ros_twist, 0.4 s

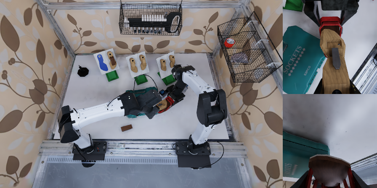R 268 -181 111, -24 28 -93, -78 -63 1, 61. L 180 -75 209, 30 -42 -86, -79 -62 3, 34. Camera -122 -27 947, 47 3 -88, 1 -100 -2

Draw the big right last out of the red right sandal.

right_twist: {linear: {x: 0.001, y: 0.000, z: 0.000}, angular: {x: 0.00, y: 0.00, z: 0.00}}
right_gripper: {position: 0.020}
left_twist: {linear: {x: 0.018, y: 0.091, z: 0.020}, angular: {x: -0.12, y: -0.10, z: -0.10}}
left_gripper: {position: 0.000}
